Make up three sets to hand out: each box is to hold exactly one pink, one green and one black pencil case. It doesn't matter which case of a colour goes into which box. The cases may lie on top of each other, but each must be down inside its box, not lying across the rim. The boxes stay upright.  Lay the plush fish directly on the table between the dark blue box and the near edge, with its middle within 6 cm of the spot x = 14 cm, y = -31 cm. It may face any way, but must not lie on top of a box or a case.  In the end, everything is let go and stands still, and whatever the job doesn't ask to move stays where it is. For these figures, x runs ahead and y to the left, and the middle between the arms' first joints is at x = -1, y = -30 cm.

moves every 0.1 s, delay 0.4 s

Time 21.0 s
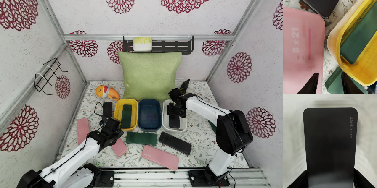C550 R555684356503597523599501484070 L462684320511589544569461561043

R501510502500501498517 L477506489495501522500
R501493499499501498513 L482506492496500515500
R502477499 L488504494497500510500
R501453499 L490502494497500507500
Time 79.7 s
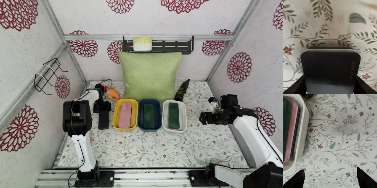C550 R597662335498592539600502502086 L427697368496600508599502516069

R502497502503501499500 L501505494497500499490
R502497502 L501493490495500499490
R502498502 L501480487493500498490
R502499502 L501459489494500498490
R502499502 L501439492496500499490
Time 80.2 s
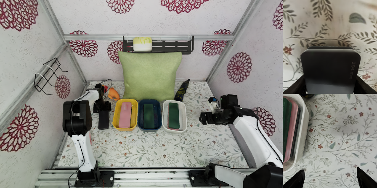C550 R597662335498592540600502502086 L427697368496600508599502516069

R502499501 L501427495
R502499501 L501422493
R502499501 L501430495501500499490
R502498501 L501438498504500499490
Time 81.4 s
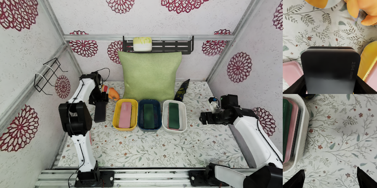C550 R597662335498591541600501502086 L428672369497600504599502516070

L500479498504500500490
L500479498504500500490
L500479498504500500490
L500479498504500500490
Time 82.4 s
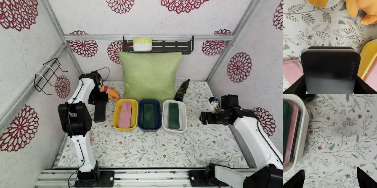C550 R598661336498591542600501502086 L428670368497600505599502516070

L500498500
L500498501
L500498501
L500498501
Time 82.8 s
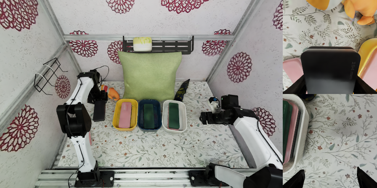C550 R598661336498591542600501502086 L428667368497600506599502516070

L500498501
L500498501
L500498501
L500498501
L500498501
L514498501501501500490
L527498501501503500490
L550498501501506500490
L565498500501507500490
L575499500501508500490
L578499500501507500490
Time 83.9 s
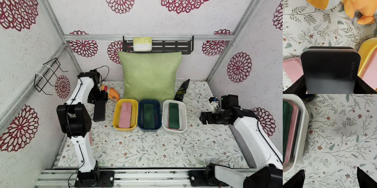C550 R598661336498591542600501502086 L429667368497600506599502515070

L570505502500505500490
L561517502498504500490
L536534500496501501490
L516543500495499502490
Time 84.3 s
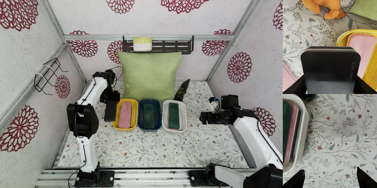C550 R598661336498591542600501502086 L451666368498600508600501504070

L503544504498497501490
L501545510
L501543510
L501539511
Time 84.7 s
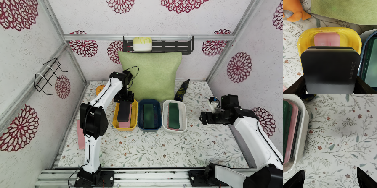C550 R598661336498591542600501502086 L472667367500600509600500496070

L500538508
L499537506
L499528505499499501518
L499520504499499501518
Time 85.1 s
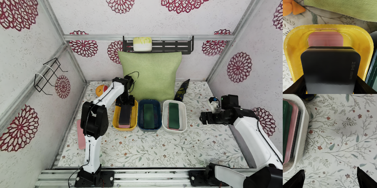C550 R598661336498591542600501502086 L472676367500600508600500498070

L498502504499499501513
L498487503
L486470497501497501500
L473459487501495502500
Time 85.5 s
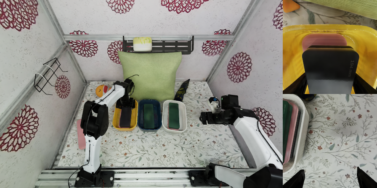C550 R598661336498591542600501502086 L472682367500600508600500498079

L449471469503491502500
L431480459506488502500
L421494455508486503500
L423499466513487503500
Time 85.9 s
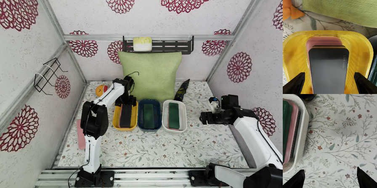C550 R598661336498591542600501502086 L472676368501599511600499499086

L426503473515488504500
L426504473515490505500
L425502474515490506500
L425501473515491507500
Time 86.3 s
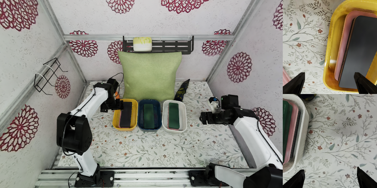C550 R598661336498591542600501502086 L450668351499599513599500514086

L426504472514492507500
L428508471513493507500
L447527482510497506500
L466544493507501505500
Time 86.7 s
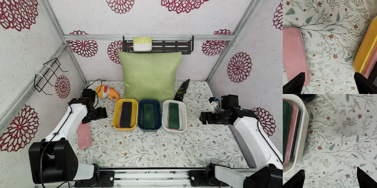C550 R598661336498591542600501502086 L426668338493597524595499531086

L485547506505505504500
L491540512505505503500
L491521516506504503500
L491509515506503503500
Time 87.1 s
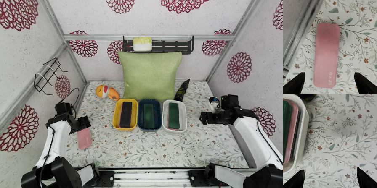C550 R598661336498591542600501502086 L404673324483593531589500546086

L493503512505502503500
L495504508503502502500
L496506505
L497506503
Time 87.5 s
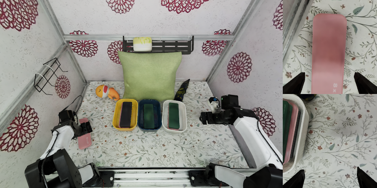C550 R598661336498591542600501502086 L403684324484593533590501543086

L498507503
L498507502
L498507502
L498507502
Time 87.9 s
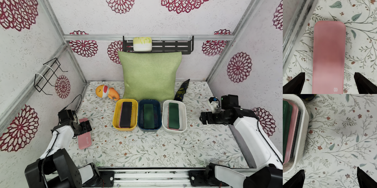C550 R598661336498591542600501502086 L402683326482592536591501542086

L498507502
L498507502
L498506502
L498505502
L498505502
L499505502
L499505502
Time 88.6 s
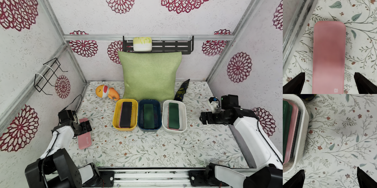C550 R598661336498591542600501502086 L402684326482591536591501542086

L499504501
L499504501
L499504501
L499504500
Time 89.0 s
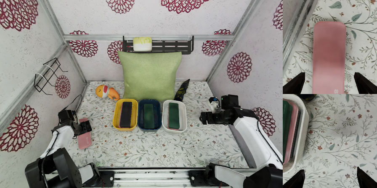C550 R598661336498591542600501502086 L402684326482591536591501542086

L499504500
L500504500
L500503500
L500503500
L500503500
L500503500
L500503500
L496510506501500501500
L492516513503500502500
L493521511
L494519508503500501500
L495515505503500502500
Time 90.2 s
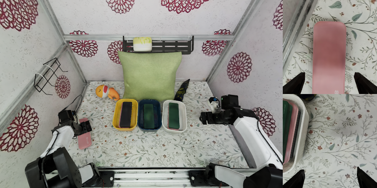C550 R598661336498591542600501502086 L402685327482591537591501541086

L496512505
L498512504502500501500
L498511504
L498509503501500501500
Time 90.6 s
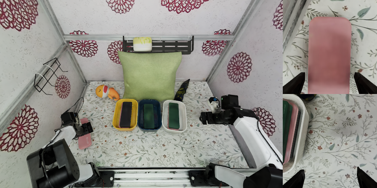C550 R598661336498591542600501502086 L401692328483592536591501541086

L500510500500500500500
L502510496498500499479
L504510493496500498479
L507509490494500496489
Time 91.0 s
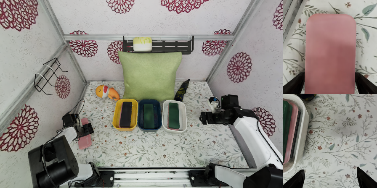C550 R598661336498591542600501502086 L400696329482591538591501541086

L509508487493500495490
L510496486492500495490
L510483485492500495490
L510463486493500495490
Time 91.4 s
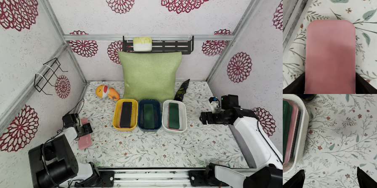C550 R598661336498591542600501502086 L399696330480590540591502541076

L508446489495500496490
L505435495497500498490
L505435495497500498490
L504448495498500498490
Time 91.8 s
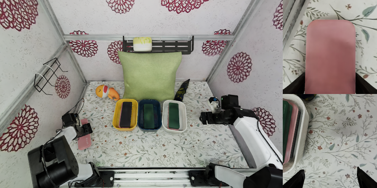C550 R598661336498591542600501502086 L400694328482592536591502541076

L503459497499500499490
L504475496
L504485497
L503490497
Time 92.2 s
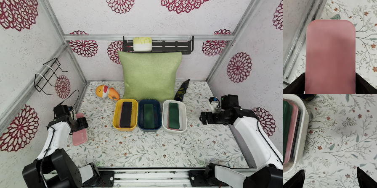C550 R598661336498591542600501502086 L400674329482591537591501541076

L502491499
L501490501
L501489502
L501489502
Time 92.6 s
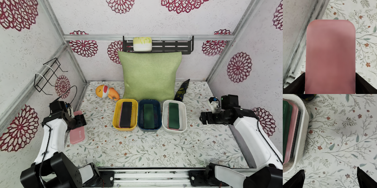C550 R598661336498591542600501502086 L400668328483592535591501541076

L501489502
L500489502
L500489502
L500490502
L500491502
L500491502
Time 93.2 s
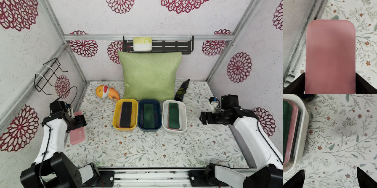C550 R598661336498591542600501502086 L400668328484592534591501541076

L514491506502501501490
L527491510502503501490
L549491515502505501490
L560494516502504501490
L570497516501503501490
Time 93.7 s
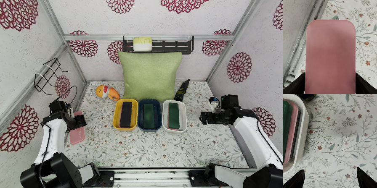C550 R598661336498591542600501502086 L401668328483592535591501541076

L572499516500501501490
L572500516499500501490
L570500520499499501490
L569497523501498501490
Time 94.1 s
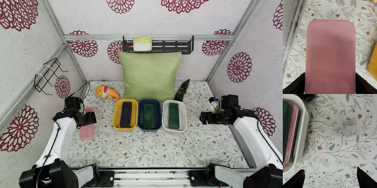C550 R598661336498591542600501502086 L419666334489591539596500528076

L569495524502498502490
L570495524502499502490
L571496525502500502490
L571497525502500502490
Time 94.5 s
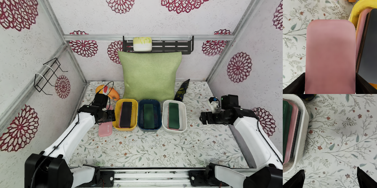C550 R598661336498591542600501502086 L446667340494592538599500516076

L571498524502501502490
L571498523502502503490
L571499522502503503490
L563505519501503504490
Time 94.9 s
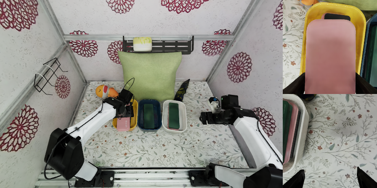C550 R598661336498591542600501502086 L473666348498592539600499508076

L555511516500502504490
L531521509500500505490
L512527505500498505490
L499531502501497505490
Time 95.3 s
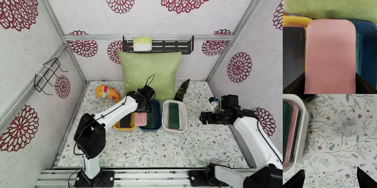C550 R598661336498591542600501502086 L501666356502591541600498499076

L498533505503497503490
L498535506503497502490
L498534506503497502490
L499529506503497502490
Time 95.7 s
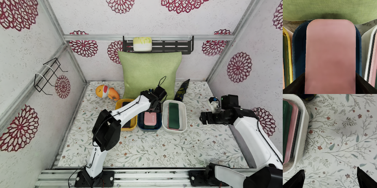C550 R598661336498591542600501502086 L514672358503592539600499495076

L499526506503497502490
L498518505503497502514
L496515502501497503511
L495498500500497503509
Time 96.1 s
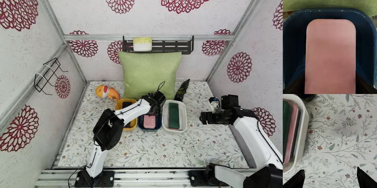C550 R598661336498591542600501502086 L513681358502592538600500495076

L495480500500497503500
L481462509501491500500
L467448517502484497500
L440460529504473493500
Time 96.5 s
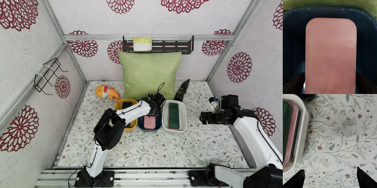C550 R598661336498591542600501502086 L514684359503591541600499496086

L422472537506465490500
L413485541509460488500
L416494543511458487500
L421496546514458488500
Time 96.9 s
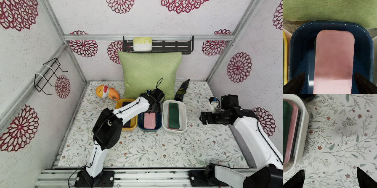C550 R598661336498591542600501502086 L510675363502591542600497503086

L422492549518457488500
L421489551520456490500
L418490551521455492500
L423498548520458495500
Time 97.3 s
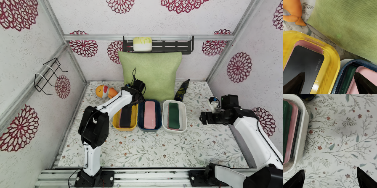C550 R598661336498591542600501502086 L482672376494589546590485541086

L429507545518460497500
L452520532513471499500
L472526520509481500500
L487518510507489501500
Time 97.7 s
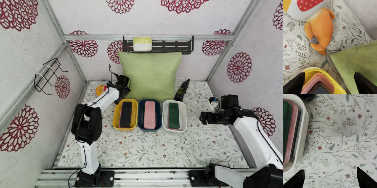C550 R598661336498591542600501502086 L456670390482582555563467570086

L493510505505493502500
L495506502503495502500
L495505501501496503500
L495507500500496503500
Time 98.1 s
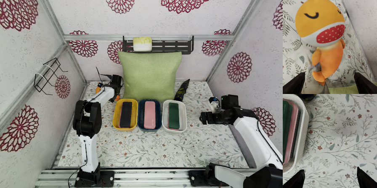C550 R598661336498591542600501502086 L442676399469577556541457580086

L495507499500496503500
L495507499500497503500
L495507499499497503500
L495508498499497503500
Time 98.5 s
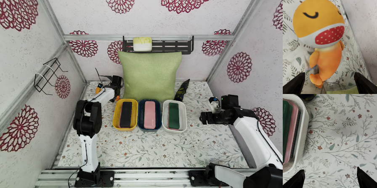C550 R598661336498591542600501502086 L442676400469575558539454580086

L496508498499497503500
L496508498499497503500
L496508498499497503500
L496508498499497503500
L490516505499497503500
L484524513499497503500
L482530518499498502500
L481527522
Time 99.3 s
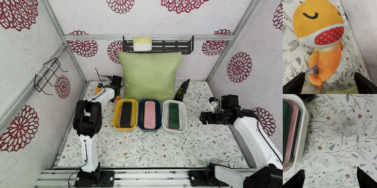C550 R598661336498591542600501502086 L441676400468574559539454580086

L482519525
L487515527503501501500
L490516524
L490519521
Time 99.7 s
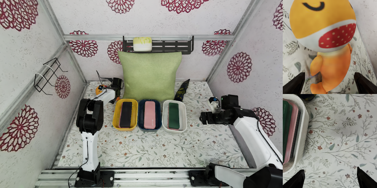C550 R598661336498591542600501502086 L438685402466576555538457582086

L494513514
L495514507
L497514500497501499460
L498513499497501499460
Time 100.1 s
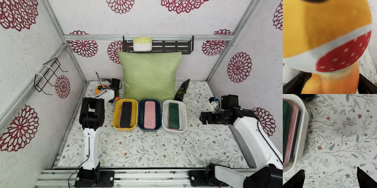C550 R598661336498591542600501502086 L434690409464574557537455581086

L498509499497501499463
L498508498497501499469
L498507498497501499469
L498506498497501499469
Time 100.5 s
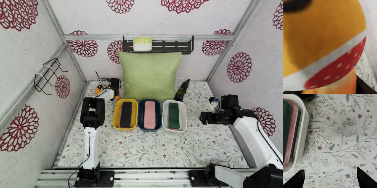C550 R598661336498591542600501502086 L433691412464572559538453580066

L498493496497501499490
L498479494497501499490
L497457491497501500490
L497436488
L497415488
L497400490503501499490
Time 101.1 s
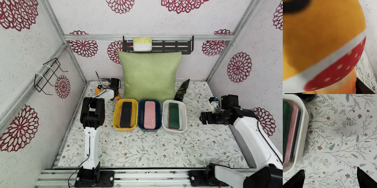C550 R598661336498591542600501502086 L433691412464573559538454580063

L497400489503501499490
L496409485
L496431482
L496448481497500500490
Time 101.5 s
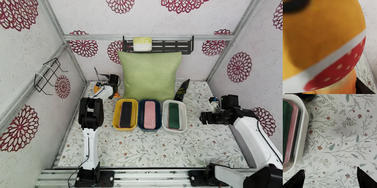C550 R598661336498591542600501502086 L433680409464575555538458582063

L496474482496500500490
L496490486
L497496490
L498492493
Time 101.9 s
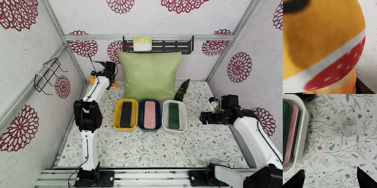C550 R598661336498591542600501502086 L433655409465573559538454580062

L498482496504500499490
L497480497504500499490
L498480497504500499490
L498477499505500499490
